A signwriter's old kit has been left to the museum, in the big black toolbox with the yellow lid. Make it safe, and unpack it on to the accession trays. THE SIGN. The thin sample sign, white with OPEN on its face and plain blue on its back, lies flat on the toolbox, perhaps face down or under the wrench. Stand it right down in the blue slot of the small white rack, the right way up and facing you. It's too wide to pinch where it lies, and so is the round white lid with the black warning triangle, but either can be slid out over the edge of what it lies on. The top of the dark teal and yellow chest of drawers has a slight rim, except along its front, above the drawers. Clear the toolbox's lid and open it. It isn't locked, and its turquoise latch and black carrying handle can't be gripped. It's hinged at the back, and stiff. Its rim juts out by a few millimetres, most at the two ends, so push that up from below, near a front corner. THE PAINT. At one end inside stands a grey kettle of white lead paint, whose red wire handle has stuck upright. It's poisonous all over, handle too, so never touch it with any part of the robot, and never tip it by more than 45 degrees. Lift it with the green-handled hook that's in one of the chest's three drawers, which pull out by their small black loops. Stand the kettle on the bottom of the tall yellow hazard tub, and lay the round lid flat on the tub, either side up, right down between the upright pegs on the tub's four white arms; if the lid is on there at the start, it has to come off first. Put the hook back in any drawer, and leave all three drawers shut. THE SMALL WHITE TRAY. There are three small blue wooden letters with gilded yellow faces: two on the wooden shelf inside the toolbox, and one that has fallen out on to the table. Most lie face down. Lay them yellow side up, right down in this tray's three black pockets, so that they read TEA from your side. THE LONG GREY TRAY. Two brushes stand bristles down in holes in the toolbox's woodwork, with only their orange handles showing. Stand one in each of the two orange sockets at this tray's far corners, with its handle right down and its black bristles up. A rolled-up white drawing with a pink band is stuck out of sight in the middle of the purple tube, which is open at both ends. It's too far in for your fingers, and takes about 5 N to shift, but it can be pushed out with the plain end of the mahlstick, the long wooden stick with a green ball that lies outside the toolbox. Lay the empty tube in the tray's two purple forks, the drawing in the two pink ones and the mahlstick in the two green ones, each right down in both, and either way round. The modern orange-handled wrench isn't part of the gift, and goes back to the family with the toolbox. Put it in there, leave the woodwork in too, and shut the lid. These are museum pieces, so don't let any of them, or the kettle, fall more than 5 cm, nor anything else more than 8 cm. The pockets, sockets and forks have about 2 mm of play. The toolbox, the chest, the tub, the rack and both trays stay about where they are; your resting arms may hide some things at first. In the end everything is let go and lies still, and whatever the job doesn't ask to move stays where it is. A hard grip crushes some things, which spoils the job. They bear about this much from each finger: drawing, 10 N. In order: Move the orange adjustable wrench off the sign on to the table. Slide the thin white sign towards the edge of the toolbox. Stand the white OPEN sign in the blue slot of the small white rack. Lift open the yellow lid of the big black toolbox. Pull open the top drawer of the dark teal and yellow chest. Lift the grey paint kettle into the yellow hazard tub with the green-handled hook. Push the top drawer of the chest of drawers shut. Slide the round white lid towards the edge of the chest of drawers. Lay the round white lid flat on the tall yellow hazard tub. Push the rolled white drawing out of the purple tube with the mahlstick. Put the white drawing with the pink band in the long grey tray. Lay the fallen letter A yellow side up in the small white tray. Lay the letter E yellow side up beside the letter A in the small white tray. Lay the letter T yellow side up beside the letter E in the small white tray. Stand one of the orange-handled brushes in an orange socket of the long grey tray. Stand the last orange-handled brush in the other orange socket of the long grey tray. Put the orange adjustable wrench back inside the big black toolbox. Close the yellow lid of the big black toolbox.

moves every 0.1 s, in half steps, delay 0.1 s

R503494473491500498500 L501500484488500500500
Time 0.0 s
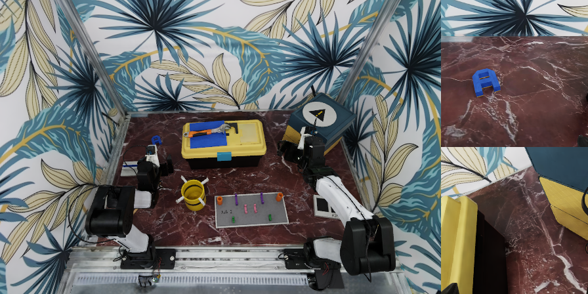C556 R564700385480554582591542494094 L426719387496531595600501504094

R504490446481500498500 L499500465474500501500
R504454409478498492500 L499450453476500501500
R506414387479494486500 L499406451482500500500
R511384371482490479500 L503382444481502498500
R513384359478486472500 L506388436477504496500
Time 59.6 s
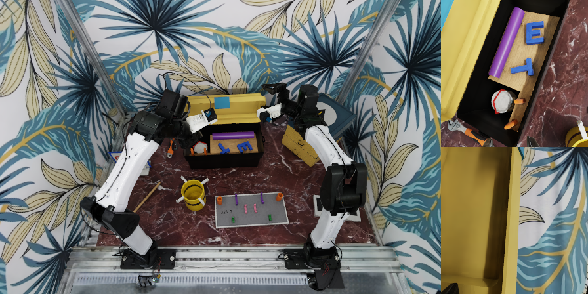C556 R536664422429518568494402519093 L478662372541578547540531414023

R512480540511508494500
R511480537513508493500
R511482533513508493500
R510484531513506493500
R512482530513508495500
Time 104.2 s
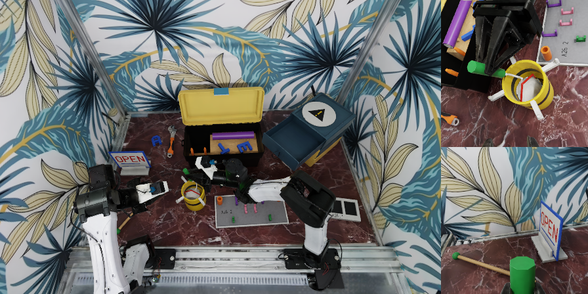C556 R462692351401504516516505599015 L447679327561564547527538412024

R502400498505500507490
R502394498508500509490
R503414495508500509490
R503438495507500507490
R503460495505500505490
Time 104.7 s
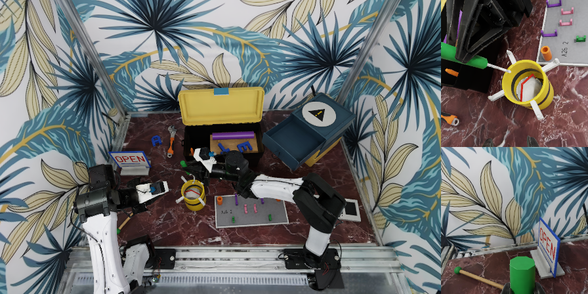C556 R462680351401501516516504599015 L447679327561564547527538412024

R501466496505500505490
R501464496505500505490
R501462496505500507490
R504462497505500507490
R504466497505500507490
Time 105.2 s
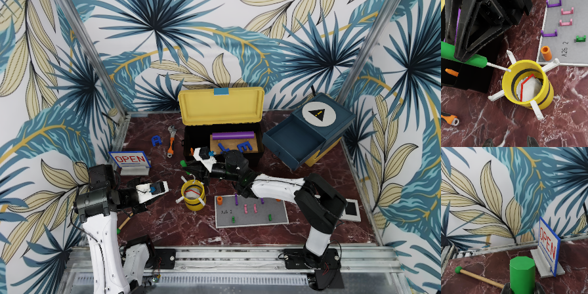C556 R462679351401501516516504599015 L447679327561564547527538412024

R502476498505500505490
R500492500
hold
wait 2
R507510505486506482490
R514518511475512466490
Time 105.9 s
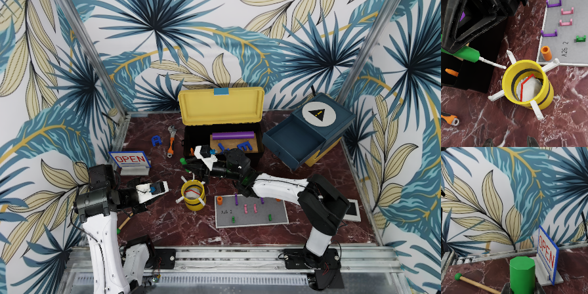C556 R463676351401500516516503599015 L447679327561564547527538412024

R539512521466522450490
R562506526462532442490
R600516529462540432490
R629538536462548422490
R661550542463552418490
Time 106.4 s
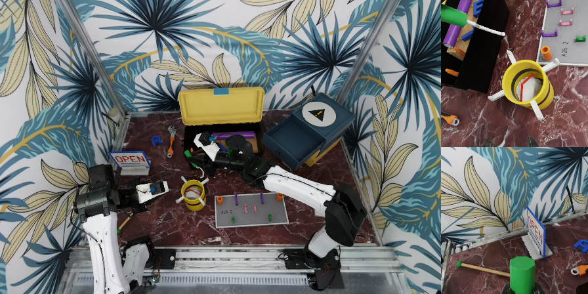C556 R471667354407523527531512594015 L447679327561564547527538412024

R683550541467554415490
R700546542470552420490
R705540539471550424490
R705540539472548430490
R701540538473546434490
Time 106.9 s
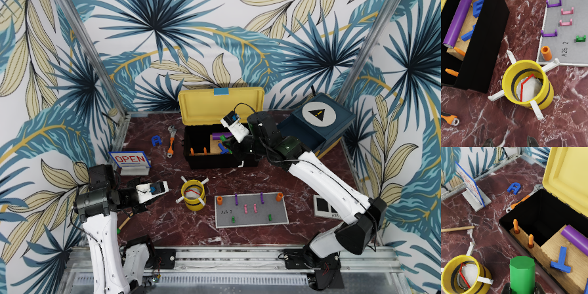C556 R507663368440561551567504574015 L447679327561564547527538412024

R694550545473544438490
R688562555471542438490
R678582567468540441490
R671592572466538443490
R661600570468534449490
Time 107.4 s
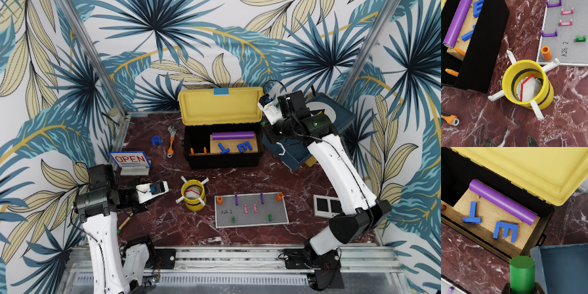C556 R539664381474577558584489552015 L447679327561564547527538412024

R650600566470530453490
R616588550472522463490
R587574538476516472490
R550550517482508481490
R529534500487504486490
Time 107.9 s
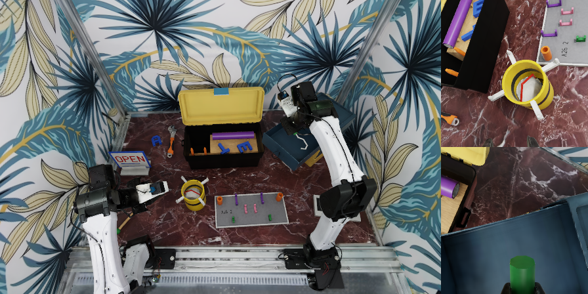C556 R563678394501586550589476538015 L447679327561564547527538412024

R511540492482500500490
R502552489478498511490
R502560489473498516490
R500566488471498516490
R497570486469498516490
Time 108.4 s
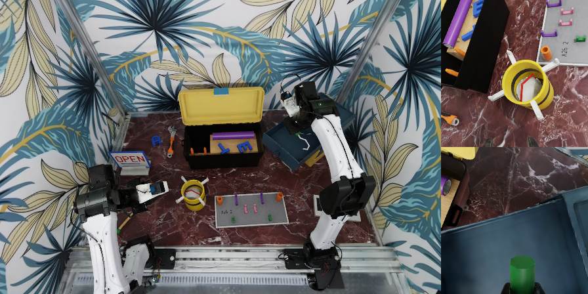C556 R565681395498589546591482538015 L447679327561564547527538412024

R495566485471496516490
R495564485471498518490
R497566484471498518490
R497568486471498516490
R499570486473498516490
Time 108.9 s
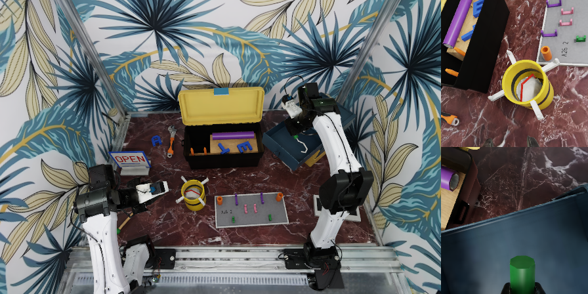C556 R565686396490591540591493540015 L447679327561564547527538412024

R499570486474498511490
R499568486477498509490
R499570486481498506490
R499570486482498503490
R501568484482498502490
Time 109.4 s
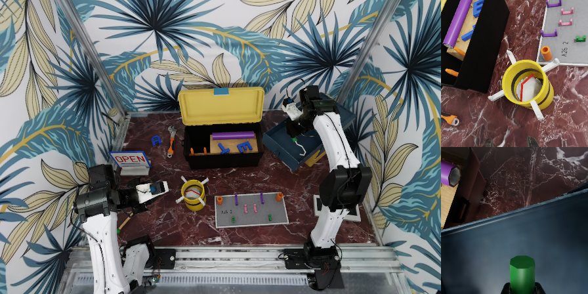C556 R565693396485593535592500540015 L447679327561564547527538412024

R501560484484498501490
R501550484486498501490
R501542484486498501490
R501532485488498502490
R501530485488498502490
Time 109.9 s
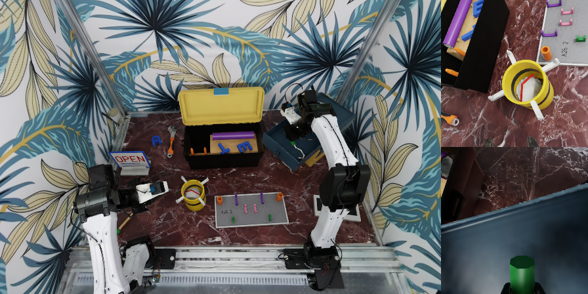C556 R565697395485593533592501540015 L447679327561564547527538412024

R501530484488498500490
R500532482486498501490
R501528484488500500514
R502522487490500500513
R502518489492500500511
